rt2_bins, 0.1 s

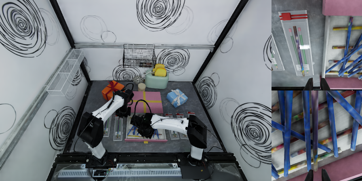R 155 9 61, 4 -3 -100, -49 -87 1, 15. L 261 166 127, -3 1 -100, -3 -100 -1, 11. Camera -117 97 884, 64 -2 -77, -1 -100 2

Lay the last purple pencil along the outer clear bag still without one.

0 128 127 128 128 128 128 213 128 128 128 128 128 128 227
